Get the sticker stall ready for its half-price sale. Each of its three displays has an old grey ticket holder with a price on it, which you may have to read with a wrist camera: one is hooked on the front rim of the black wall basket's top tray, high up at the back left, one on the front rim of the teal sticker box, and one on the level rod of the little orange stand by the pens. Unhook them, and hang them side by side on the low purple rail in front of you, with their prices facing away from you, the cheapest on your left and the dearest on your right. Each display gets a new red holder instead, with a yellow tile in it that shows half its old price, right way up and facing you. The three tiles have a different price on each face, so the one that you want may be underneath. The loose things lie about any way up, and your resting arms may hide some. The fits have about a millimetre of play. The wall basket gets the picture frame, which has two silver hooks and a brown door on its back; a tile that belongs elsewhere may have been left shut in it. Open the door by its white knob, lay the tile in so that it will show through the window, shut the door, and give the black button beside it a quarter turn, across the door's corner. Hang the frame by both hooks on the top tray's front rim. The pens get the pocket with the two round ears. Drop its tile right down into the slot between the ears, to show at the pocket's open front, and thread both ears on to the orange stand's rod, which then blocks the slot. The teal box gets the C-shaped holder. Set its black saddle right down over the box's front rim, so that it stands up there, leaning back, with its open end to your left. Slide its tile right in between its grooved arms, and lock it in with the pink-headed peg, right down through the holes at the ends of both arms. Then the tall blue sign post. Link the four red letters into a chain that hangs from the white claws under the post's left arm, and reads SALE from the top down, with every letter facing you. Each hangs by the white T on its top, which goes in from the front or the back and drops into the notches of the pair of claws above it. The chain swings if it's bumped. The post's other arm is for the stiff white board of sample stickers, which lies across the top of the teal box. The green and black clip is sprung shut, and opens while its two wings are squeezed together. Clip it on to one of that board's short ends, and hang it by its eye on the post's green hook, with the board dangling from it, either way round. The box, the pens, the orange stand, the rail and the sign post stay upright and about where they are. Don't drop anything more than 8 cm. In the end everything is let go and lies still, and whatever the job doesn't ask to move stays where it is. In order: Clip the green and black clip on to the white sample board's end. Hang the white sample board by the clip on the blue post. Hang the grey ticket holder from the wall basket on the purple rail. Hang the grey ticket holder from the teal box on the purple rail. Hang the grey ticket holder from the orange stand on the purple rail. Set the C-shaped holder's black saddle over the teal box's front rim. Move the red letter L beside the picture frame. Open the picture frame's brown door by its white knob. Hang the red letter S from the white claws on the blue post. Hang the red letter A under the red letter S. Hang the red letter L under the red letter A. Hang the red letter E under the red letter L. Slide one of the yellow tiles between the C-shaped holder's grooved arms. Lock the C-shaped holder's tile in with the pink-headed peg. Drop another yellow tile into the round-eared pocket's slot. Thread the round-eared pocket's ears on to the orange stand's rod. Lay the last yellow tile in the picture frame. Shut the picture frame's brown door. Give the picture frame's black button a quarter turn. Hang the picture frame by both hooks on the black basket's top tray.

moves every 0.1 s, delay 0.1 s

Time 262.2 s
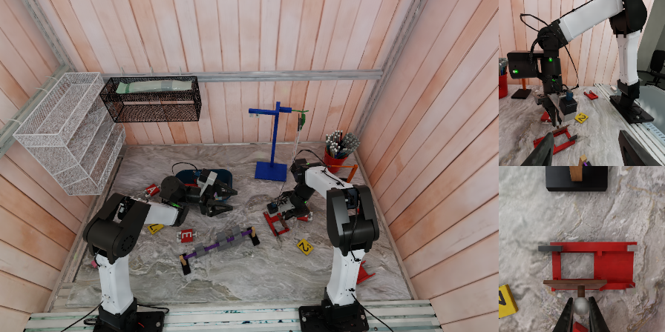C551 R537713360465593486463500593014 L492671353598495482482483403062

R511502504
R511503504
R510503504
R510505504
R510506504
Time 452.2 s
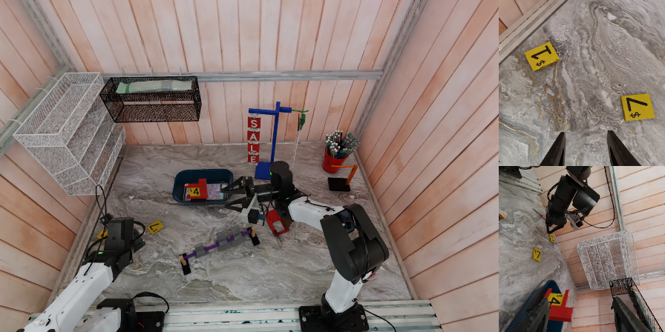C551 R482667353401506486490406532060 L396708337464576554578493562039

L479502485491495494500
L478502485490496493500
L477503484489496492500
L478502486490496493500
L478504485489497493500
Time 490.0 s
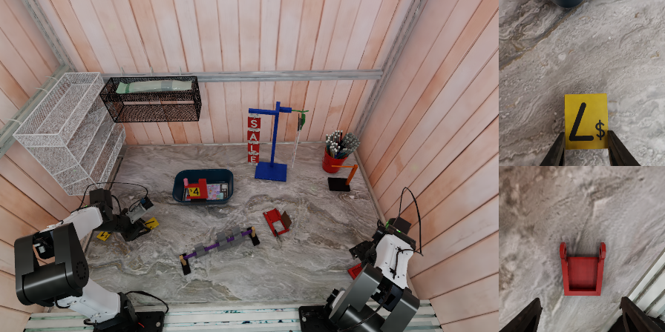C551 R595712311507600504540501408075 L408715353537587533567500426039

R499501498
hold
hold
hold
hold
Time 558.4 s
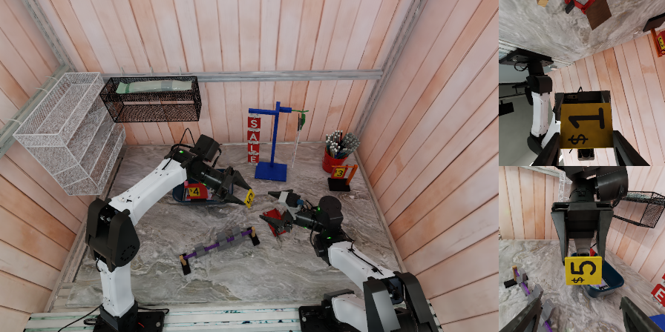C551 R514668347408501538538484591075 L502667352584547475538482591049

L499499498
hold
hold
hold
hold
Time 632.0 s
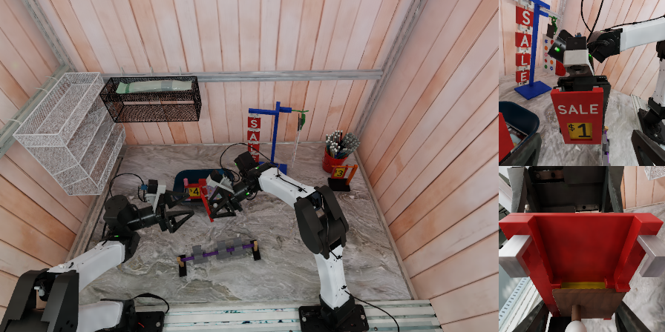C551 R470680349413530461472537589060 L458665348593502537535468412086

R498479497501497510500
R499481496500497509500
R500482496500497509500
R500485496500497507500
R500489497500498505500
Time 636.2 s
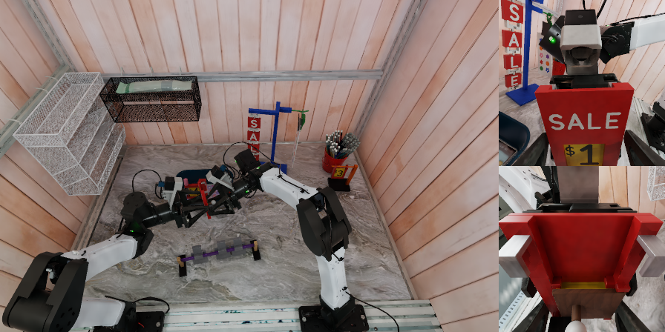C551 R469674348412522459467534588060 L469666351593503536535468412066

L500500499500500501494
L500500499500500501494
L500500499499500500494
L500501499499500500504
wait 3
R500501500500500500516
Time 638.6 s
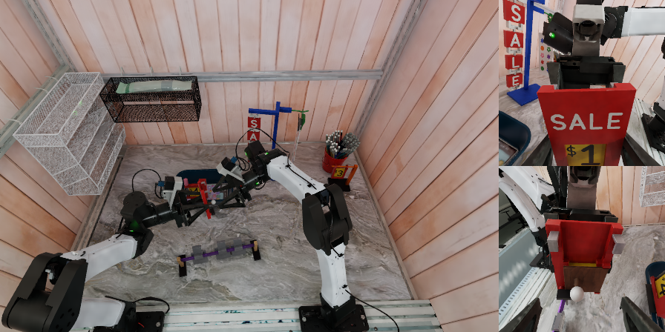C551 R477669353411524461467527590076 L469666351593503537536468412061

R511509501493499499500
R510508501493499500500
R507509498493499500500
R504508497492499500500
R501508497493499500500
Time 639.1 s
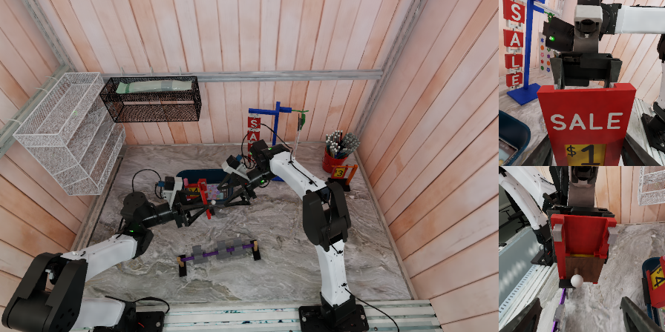C551 R481669355411524460467528590076 L469666351593503537536468412061

R500508498493500500500
R500509499493500499500
R500509499493500499500
R500509498493500499500
R501507499495500499500
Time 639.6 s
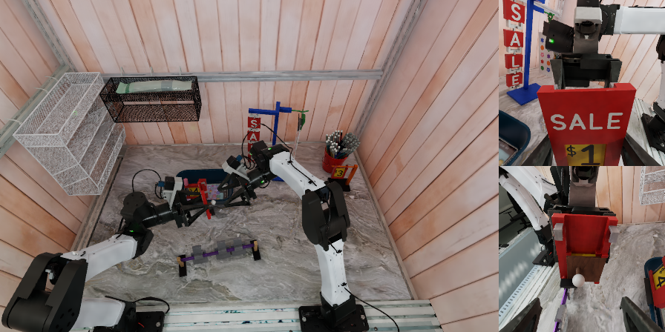C551 R481670354411523460467530590076 L469666351593503537536468412061

R501503499497500500500
hold
hold
hold
hold
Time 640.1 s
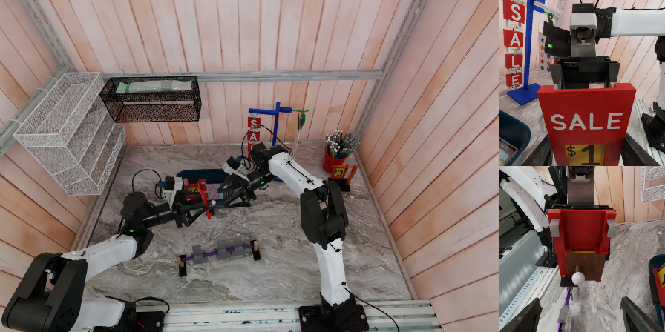C551 R481671354412522459467533588076 L469666351593503537536468412061

hold
hold
hold
hold
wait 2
R502502507500505497515 L492503512498493503500
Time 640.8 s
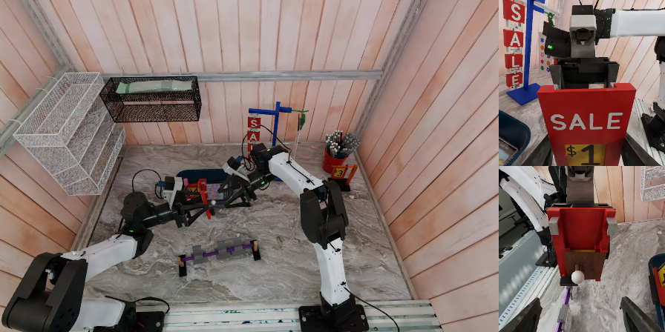C551 R481671354412522459467533588076 L469666351593503537536468412061

R504504515500509493515 L484505525496485505500
R512500514500514491508 L476499535497481507500
R519488512504516491500 L470489541499478508500
R523480508506517492500 L469481543502479508500
R524478509507517492500 L468479541502480509500
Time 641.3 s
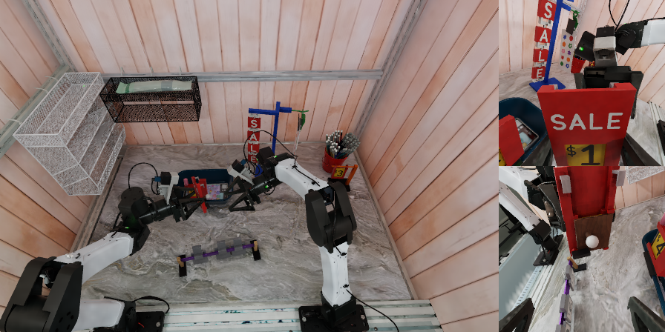C551 R486677355410527467481544588090 L463667359586510551551465421061

R524484509506518491500 L468482539501480509500
R524490509504518490500 L468484538500480509500
R525491508503518489500 L467482537500480509500
R525489509504518490500 L466480537501480509500
R526489508504518490500 L466479537501480509500
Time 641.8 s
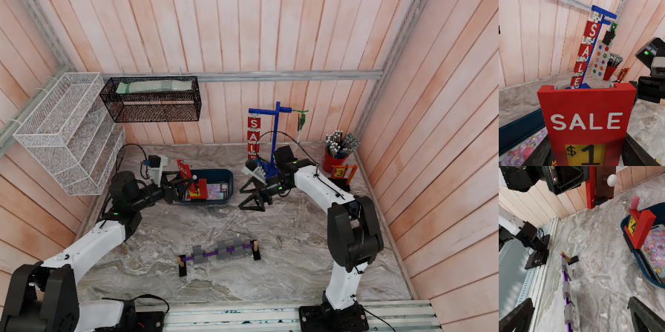C551 R496674355408537485504546589090 L451660373571517569570471435061

R527490507504518490500 L466481538501480510500
R528490508503518489500 L466484539500480510500
R528491508503518489500 L465487539499480509500
R528491507503518489500 L464487538499480509500
R529493504502518489500 L464484537500480509500
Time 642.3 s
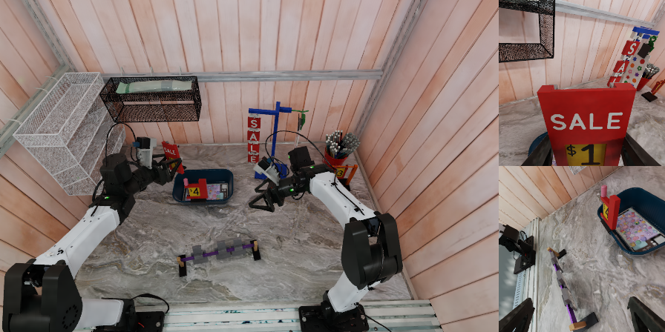C551 R508673356413549503529546584090 L439652386550522584586479454061

R530493504502518489500 L464480538501480509500
R522493504503514491500 L472485528501484507500
R523493504502514491500 L473484528502485506500
R526494504502516490500 L472483530501485506500
R530494503502517490500 L470478534502484507500
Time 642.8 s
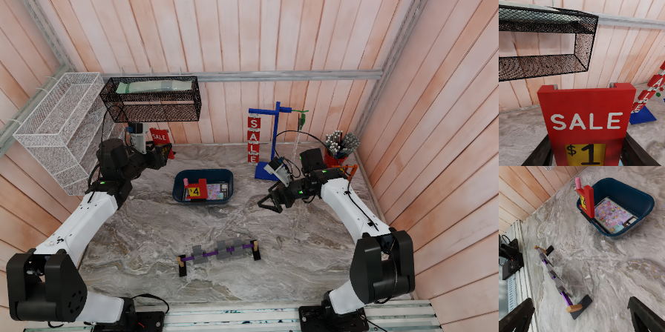C551 R516673356419557515545544578090 L431646396534524591594485469061

R533492503502519489500 L468475537502483507500
R534492503502519488500 L468476536502482508500
R532493503502518489500 L470481533501484507500
R534495502501519488500 L469483534500484508500
R535495502501520488500 L468483535499483508500
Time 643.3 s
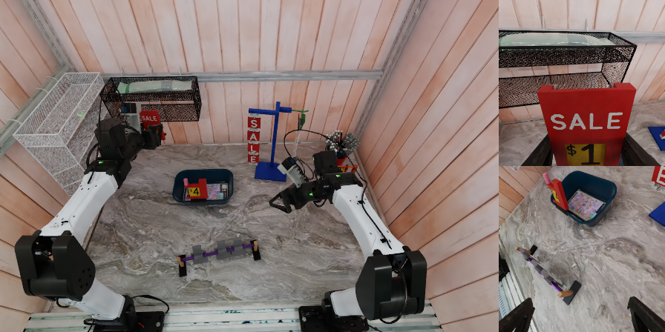C551 R527673356430566528564540566090 L422637408517524596598491485061

R533494502501519488500 L471483533500484507500
R538493502501521487500 L474487534499486507500
R543494502501523486500 L476491535499488506500
R548493501501526485500 L481498535499491505500
R550493501501527484500 L485507530499493504500
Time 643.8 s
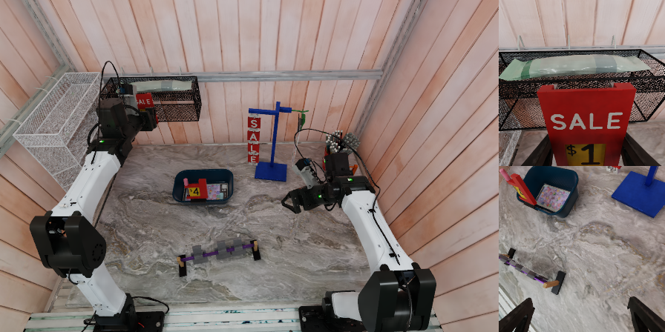C551 R541673355449577539583532545090 L415630423501523597600497499061

R550496494499525482500 L489512525498495503500
R550499490496523481500 L491510524499497503500
R540498491497518484500 L493503519500497503500
R535497488497513485500 L493498512501497502500
R530495488498510486500 L493496506502498502500
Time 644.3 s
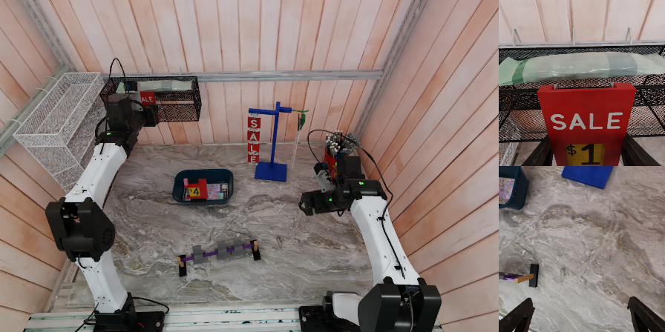C551 R554676351471587540595521524090 L414636430499527596600498501061

R529493488499509486500 L493494504502498502500
R525491490501507487500 L493494505502498502500
R520488494503505489500 L493494505502498502500
R519487499504505490500 L494496504502498502500
R519486502505506491500 L496500503
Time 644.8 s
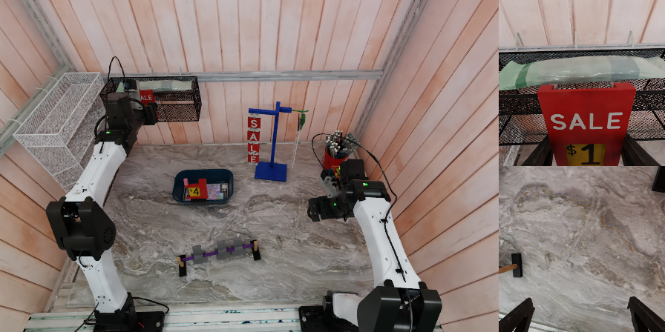C551 R561678345483593534598513516090 L413634430498525597600499502061

R519485504506506491500 L498502502
R519485506507506491500 L500501502
R518484506507506491500
R518483507507506491500 L500498501
R516483507508506492500 L501496500
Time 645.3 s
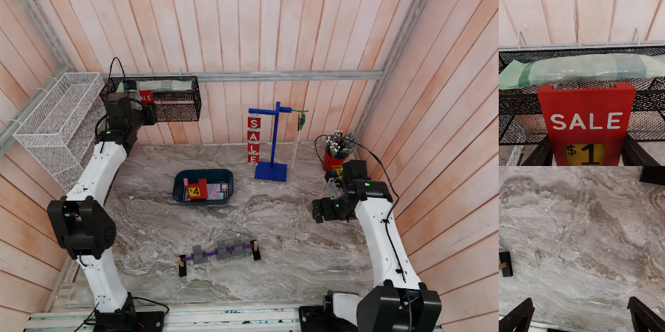C551 R565679344490594532599507511090 L412635431497526597600500503061

R514483507508505493500 L501496500
R511484507508504494500 L501498500
R509484507508503495500 L501498500
R508484507508503495500
R508484507508503495500
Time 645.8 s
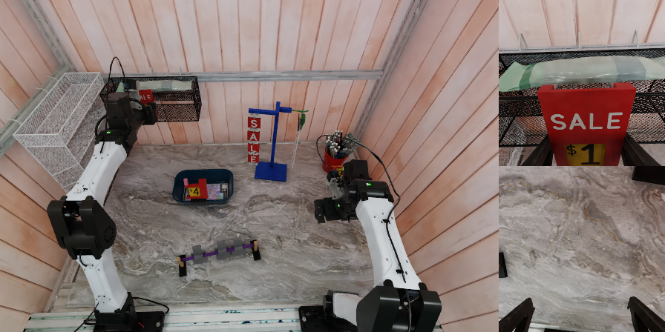C551 R567679343492594532599505510090 L412635431497525597600500503061

R508483508508503495500
R507485508508503496500
R505489507506502497500
R503495505503501498500
R501498503
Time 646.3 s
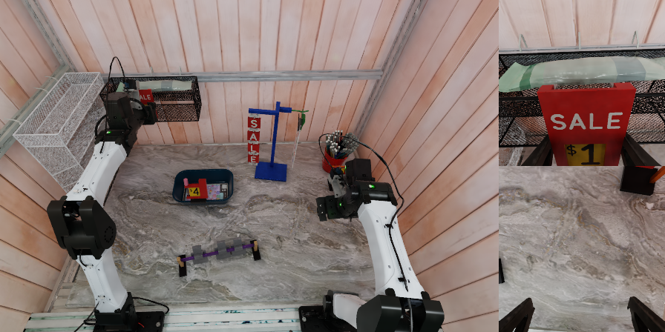C551 R568675345496592538600501508090 L412634431497525597600500503061

R500500503
R499501502
hold
hold
hold
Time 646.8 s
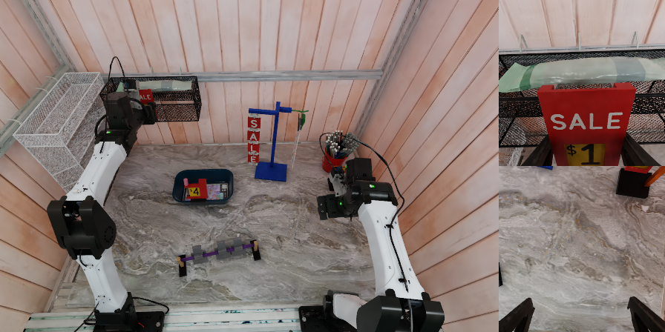C551 R569675345497592539600500507090 L412634431497525597600500503061

hold
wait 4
L501501501
L501501502
L502502505
L502504508
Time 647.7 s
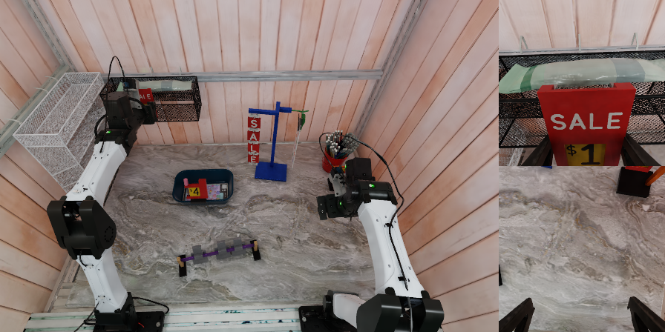C551 R569675345497592539600500507090 L412633431497524597600500503061

L502508510
L501510511
L501510508
L501510504
L501512501
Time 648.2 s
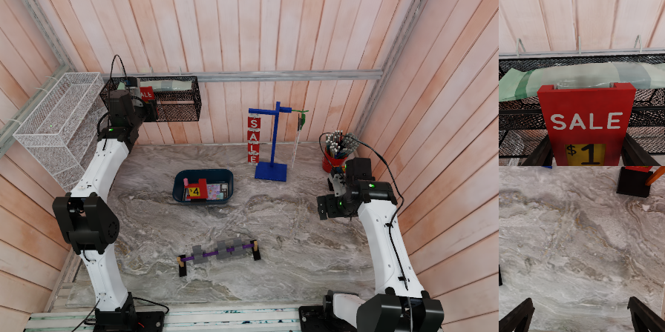C551 R569675345497592539600500507090 L412634435496523597600500504061

L501513499
L501515499
L501517498
L501514496
L501514495
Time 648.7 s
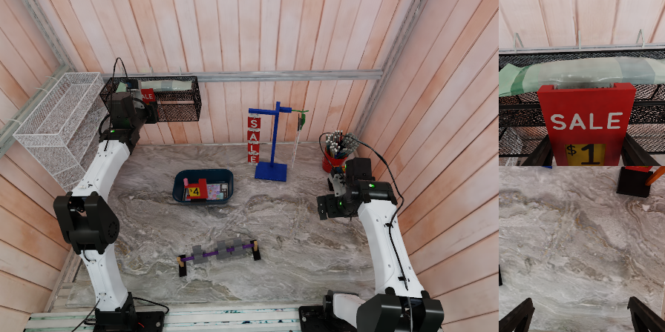C551 R569675345497592539600500507090 L412636435496523597600501504061

L501514495
L501513495496500500500
L501513495496500500500
L501513494495500500500
L501513494495500500500
L501513494495500500500
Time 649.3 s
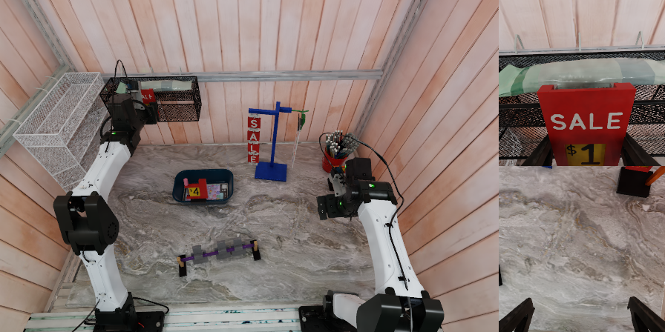C551 R569675345497592539600500507090 L412637435496521598600500504061

L501511495496500500500
L501508496497500500500
L501506496
L501504497
L501504497
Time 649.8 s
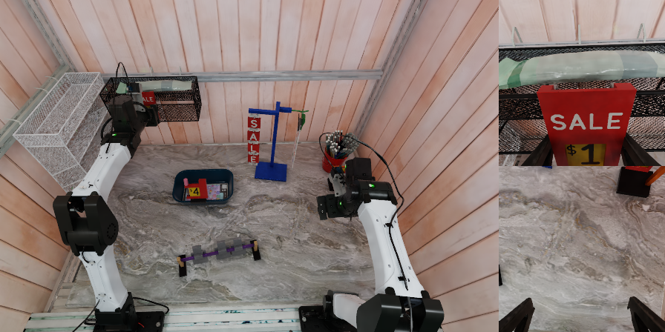C551 R569675345497592539600500507090 L412639435496523597600500504061

L501504498
L501504498
L501504498
L501504499
L501504500498500500517
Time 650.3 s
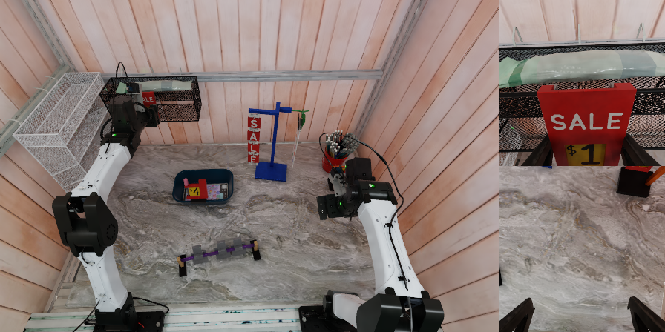C551 R569675345497592539600500507090 L412639434496523597600501504061

L500504500498500500517
L500502501499500500512
L499495502
L499492503504500500500
L499492503504500500500
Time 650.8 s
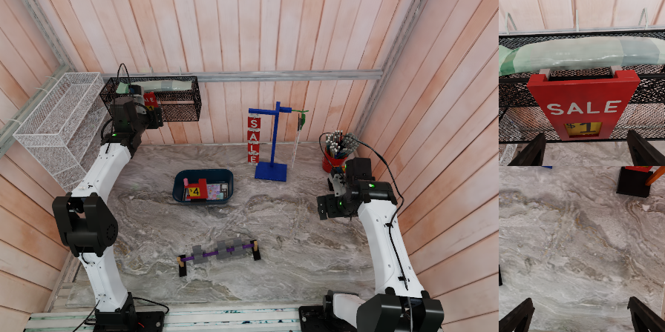C551 R569675345497592539600500507090 L412642433496528596600501504077

L499491500504500500500
L499492496503500500500
L499492489
L499490482
L499483480504499500500
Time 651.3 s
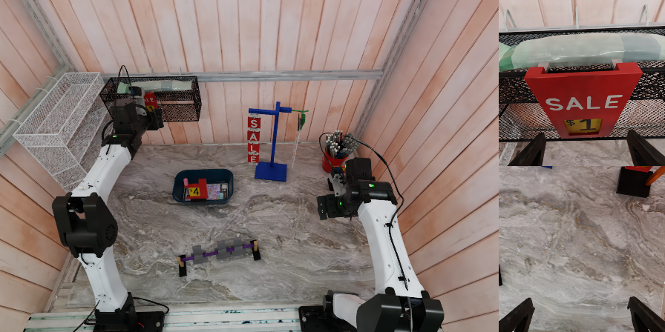C551 R569675345497592539600500507090 L412644431496529595600501504077

L499478485505500500500
L500479488505500500500
L500485490504500500500
L500491489
L500491489
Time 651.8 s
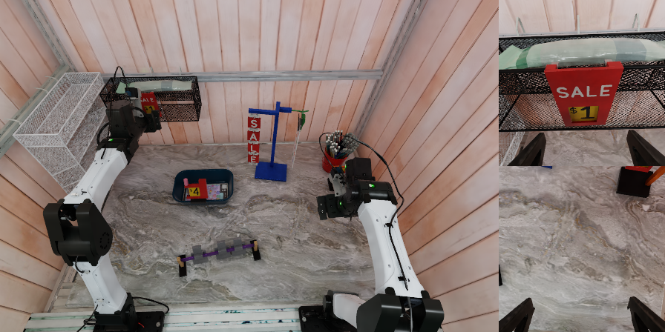C551 R569675345497592539600500507090 L412640427496527596600501504077

L500488489
L500486488503500500500
L500486491503500500500
L500488494
L500490496
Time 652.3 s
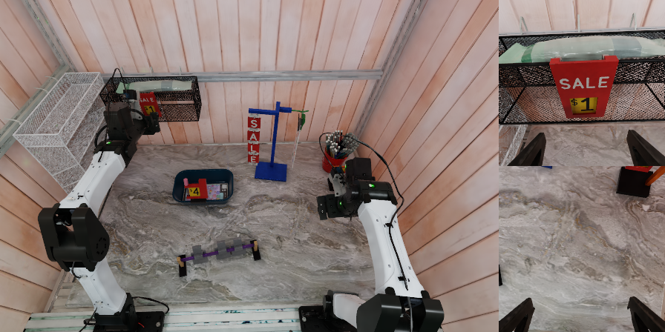C551 R569675345497592539600500507090 L412639424496527596600501504077

L500493497
L500493497
L500493497
L500492498
L500493498
